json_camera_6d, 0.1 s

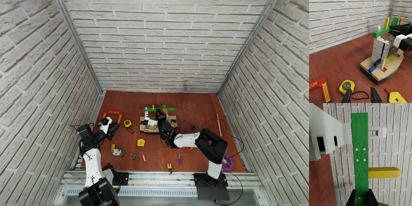R 25 56 861, -21 -77 60, 2 -61 -79, 16. L -239 139 784, 63 -44 64, 76 51 -39, 26. Camera 915, 2 -62 -79
{"right": {"position": [0.025, 0.056, 0.861], "rotation": [-0.977, 0.155, -0.148, 0.022, -0.614, -0.789], "gripper": 0.016}, "left": {"position": [-0.239, 0.139, 0.784], "rotation": [0.156, -0.736, -0.658, 0.762, 0.513, -0.394], "gripper": 0.026}}

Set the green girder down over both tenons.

{"right": {"position": [0.025, 0.057, 0.862], "rotation": [-0.977, 0.155, -0.146, 0.020, -0.615, -0.788], "gripper": 0.031}, "left": {"position": [-0.238, 0.139, 0.784], "rotation": [0.156, -0.736, -0.659, 0.762, 0.514, -0.394], "gripper": 0.026}}
